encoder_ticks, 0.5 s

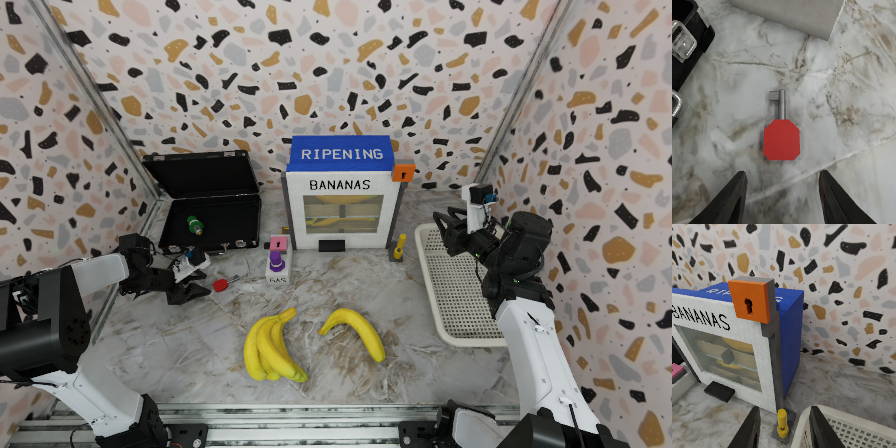R joints -16 68 51 2 -39 -8, 381 -309 295, 90 39 -20, 39 -92 -3, 37. L joints 16 106 60 -35 42 76, 352 290 43, 30 -62 -73, -89 -45 1, 53. Camera -60 -57 795, 64 -2 -77, -1 -100 1
1867,2824,2628,2066,1607,1959,37,2234,3251,2727,1646,2522,2909,53

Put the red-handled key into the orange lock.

1871,2811,2632,2083,1615,1970,36,2197,3287,2710,1732,2517,2867,53
